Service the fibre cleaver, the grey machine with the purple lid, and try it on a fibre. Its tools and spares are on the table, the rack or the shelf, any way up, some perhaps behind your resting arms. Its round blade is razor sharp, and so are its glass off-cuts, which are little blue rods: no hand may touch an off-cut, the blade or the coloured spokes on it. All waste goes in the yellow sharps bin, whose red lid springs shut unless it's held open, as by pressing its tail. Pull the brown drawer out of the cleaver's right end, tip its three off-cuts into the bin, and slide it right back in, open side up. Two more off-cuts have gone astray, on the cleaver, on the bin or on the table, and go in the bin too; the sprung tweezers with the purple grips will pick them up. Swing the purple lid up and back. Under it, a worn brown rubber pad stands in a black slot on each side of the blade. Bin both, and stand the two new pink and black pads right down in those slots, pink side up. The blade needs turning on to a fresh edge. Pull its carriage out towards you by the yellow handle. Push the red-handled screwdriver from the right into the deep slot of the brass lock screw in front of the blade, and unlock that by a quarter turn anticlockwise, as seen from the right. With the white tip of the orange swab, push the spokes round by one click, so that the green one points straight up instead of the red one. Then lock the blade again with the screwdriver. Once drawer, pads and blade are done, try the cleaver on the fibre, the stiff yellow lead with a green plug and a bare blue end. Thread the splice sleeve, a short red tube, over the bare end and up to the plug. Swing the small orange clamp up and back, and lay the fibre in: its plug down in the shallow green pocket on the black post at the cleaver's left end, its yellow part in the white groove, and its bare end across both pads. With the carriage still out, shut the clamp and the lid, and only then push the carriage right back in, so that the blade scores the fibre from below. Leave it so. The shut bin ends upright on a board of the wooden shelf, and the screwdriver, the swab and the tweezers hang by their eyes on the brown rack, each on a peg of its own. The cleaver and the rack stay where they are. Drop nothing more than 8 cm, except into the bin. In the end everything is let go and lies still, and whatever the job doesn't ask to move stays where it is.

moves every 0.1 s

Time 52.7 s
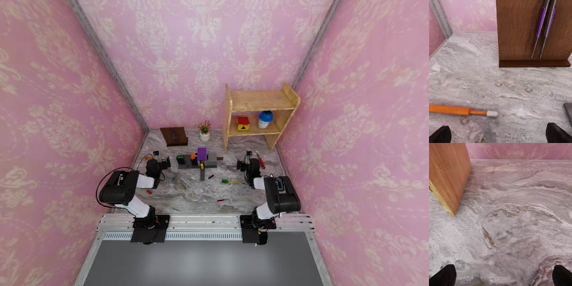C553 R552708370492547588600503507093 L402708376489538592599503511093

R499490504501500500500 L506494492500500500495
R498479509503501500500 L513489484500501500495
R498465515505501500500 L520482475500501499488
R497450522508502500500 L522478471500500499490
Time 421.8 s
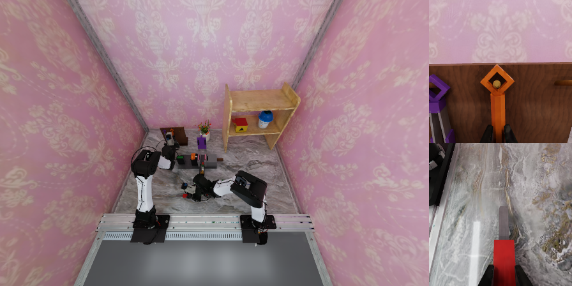C553 R453720311424565497506512599020 L419691416494489599600500506011

R462490531514507511490 L500502499
R466486529513507512490
R471484524512505512490
R476485520511505511490
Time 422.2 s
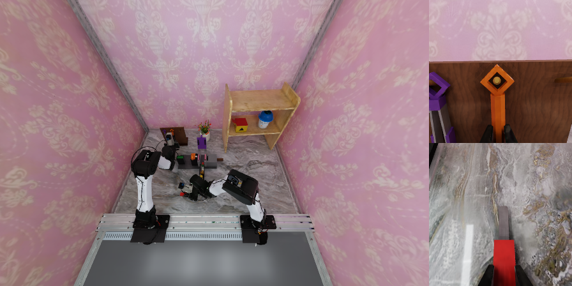C553 R447724314423563501508508599020 L419691416494489599600500506011

R481488517509504510490
R484490516508504509490
R487491515508504507490
R489494514507504506490
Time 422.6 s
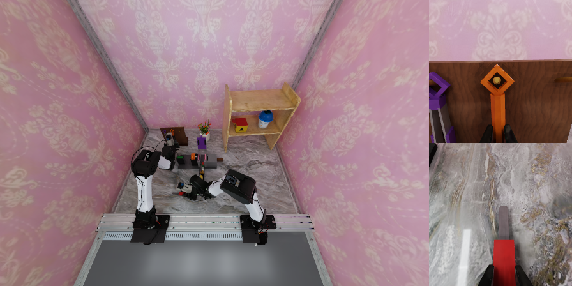C553 R445724315420560502507506600020 L419691416494489599600500506011

R490497514507504505490
R491499513506504505490
R493498513506505504490
R494498512505505503490
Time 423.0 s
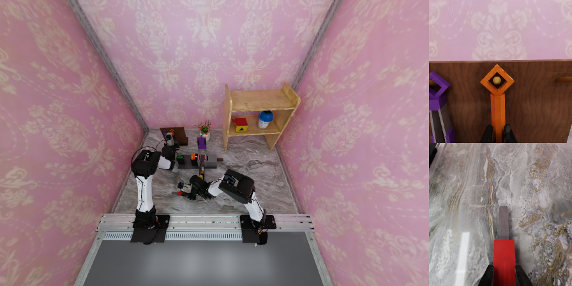C553 R444724316419558503507505600020 L419691416494489599600500506011

R495498511505505502490
R496498511505504502490
R496498511505505502490
R496498511505505502490
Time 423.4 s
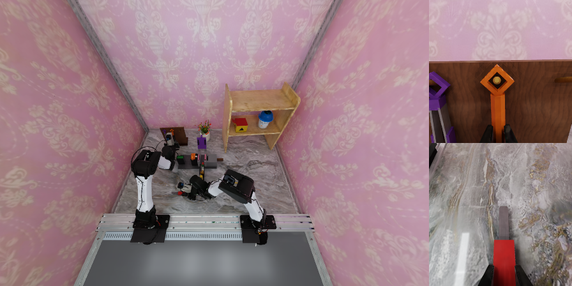C553 R444724316418557504508504600020 L419691416494489599600500506011

R496498510504504501490
R498499508503503501490
R499499507502502500490
R499499505
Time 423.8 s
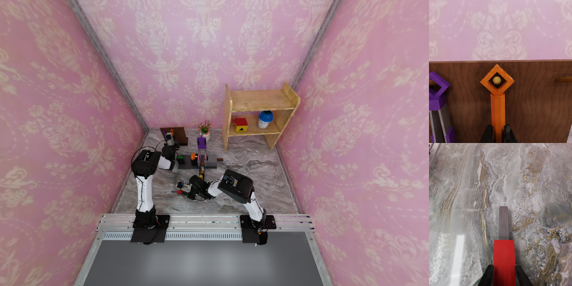C553 R443724318418557507510501599020 L419691416494489599600500506011

R500499503
R500499502
hold
hold
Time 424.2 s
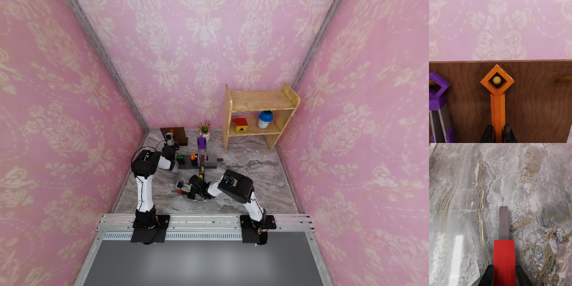C553 R443724318418557508511501599020 L419691416494489599600500506011

R500499500500500500531 L500500500500500500522
R500499499500500501531 L500500500500500500522
R499498499500499501522 L500500500500500500518
R499497500
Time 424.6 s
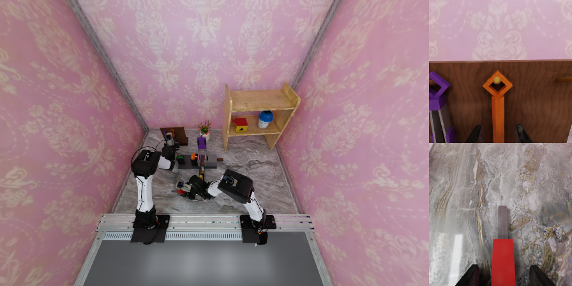C553 R443725319419557509511501599049 L419691416494489599600500506032

R499497499
R499498498
R502483498500500500500 L501492487
R506469499 L503483474500499500500
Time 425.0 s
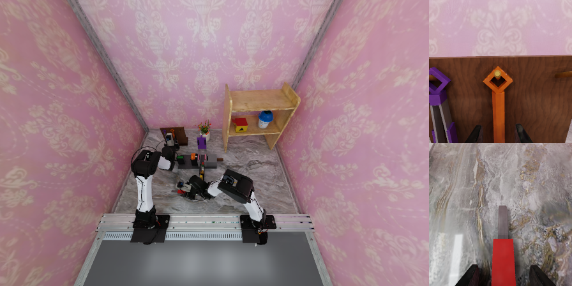C553 R444724318419558509511501599049 L419693414494492599600500506032

R514457500499504500500 L503476464
R519446503501507503500 L503462463504497499500
R518455503501508503500 L503465473505498499500
R522473502501513503500 L511475473502498499500
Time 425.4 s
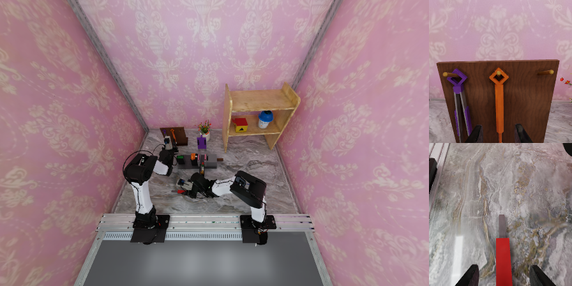C553 R448712318419557512515500599049 L420687403494493600600500506032

R526487500500517502500 L518484471498499500500
R527492499500518503500 L521488470496499500500
R523485498501518505496 L524486470497500499500
R519478498502518507500 L523488471497499499500
